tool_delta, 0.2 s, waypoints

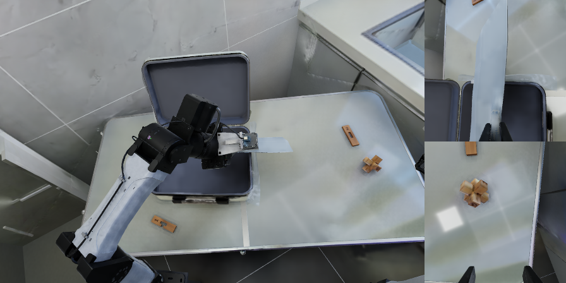R 488 686 284, -3 93 36, 100 0 9, 45. L -27 562 309, 53 78 32, 0 38 -93, 9. Camera 874, -12 85 51, 99 14 0

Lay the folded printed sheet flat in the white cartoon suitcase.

R500500500500500500501 L447494469495505505491
